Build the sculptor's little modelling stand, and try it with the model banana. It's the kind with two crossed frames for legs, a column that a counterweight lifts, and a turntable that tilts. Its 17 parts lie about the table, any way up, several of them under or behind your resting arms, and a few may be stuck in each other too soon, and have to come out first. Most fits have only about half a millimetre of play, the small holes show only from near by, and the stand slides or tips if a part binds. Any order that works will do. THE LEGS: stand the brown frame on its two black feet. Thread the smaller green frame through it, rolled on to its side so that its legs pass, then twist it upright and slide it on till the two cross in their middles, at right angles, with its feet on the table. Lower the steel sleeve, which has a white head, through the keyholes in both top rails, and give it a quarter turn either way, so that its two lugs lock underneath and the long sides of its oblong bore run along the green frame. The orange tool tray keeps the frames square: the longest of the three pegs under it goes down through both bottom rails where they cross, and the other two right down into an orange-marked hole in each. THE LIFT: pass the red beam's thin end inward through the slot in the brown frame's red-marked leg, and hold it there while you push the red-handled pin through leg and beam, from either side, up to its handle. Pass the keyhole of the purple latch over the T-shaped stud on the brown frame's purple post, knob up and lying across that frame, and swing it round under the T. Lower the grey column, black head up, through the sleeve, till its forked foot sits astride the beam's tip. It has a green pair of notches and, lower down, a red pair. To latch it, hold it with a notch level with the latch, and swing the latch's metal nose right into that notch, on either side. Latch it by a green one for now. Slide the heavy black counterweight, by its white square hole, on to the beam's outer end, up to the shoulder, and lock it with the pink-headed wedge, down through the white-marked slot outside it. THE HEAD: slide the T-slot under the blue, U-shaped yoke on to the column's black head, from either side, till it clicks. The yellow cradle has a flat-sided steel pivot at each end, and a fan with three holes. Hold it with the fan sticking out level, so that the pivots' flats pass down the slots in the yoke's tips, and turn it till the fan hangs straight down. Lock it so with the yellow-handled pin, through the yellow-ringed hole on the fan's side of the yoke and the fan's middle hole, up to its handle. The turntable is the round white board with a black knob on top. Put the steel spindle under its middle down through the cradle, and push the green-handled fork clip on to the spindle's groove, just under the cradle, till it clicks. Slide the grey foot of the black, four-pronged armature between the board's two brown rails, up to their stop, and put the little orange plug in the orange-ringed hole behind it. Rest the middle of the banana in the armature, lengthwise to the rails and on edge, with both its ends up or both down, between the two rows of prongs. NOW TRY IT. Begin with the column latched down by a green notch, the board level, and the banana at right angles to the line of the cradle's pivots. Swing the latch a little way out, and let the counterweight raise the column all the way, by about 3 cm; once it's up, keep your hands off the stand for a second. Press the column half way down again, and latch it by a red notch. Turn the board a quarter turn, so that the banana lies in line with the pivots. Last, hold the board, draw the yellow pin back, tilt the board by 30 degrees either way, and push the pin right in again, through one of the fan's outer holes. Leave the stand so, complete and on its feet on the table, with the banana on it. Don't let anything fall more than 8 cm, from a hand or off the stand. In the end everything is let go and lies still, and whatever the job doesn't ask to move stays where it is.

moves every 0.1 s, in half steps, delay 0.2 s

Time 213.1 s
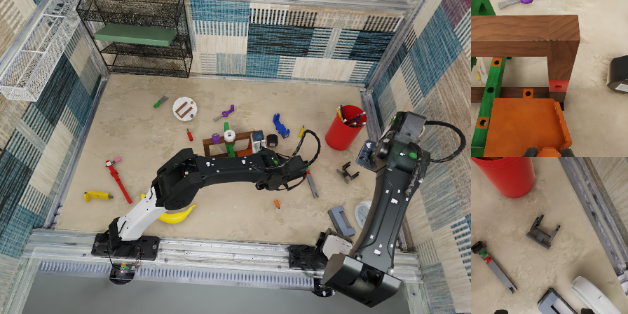C560 R599673348524585546588500453046 L521715371482563576597500522015

L502496500
L502496500
L502496500
L502496500
L502496500
L502496500
L502498500
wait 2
L494498504
L487498509
L481496512500502500490
